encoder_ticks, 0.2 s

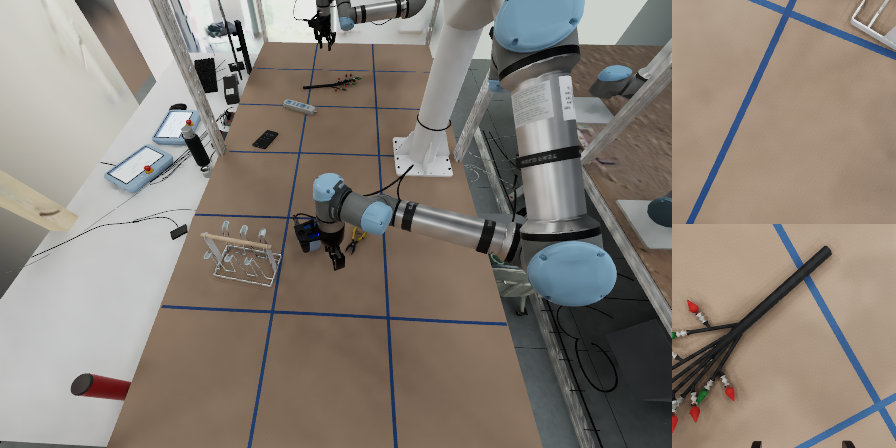R joints 79 -89 96 -87 133 -46, 505 -723 174, -2 0 -100, 86 -50 -2, 57. L joints -68 -78 -113 -98 -127 -52, 402 678 181, -2 10 -99, 40 -91 -10, 73. Camera 373 1108 1006, 2 -57 -82, -100 -4 0
2952,1030,3136,1058,3565,1530,57,1277,1164,763,938,601,1453,73

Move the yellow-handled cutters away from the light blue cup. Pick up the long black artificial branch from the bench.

2905,1034,3134,1106,3550,1265,56,1429,1203,691,861,682,1113,74
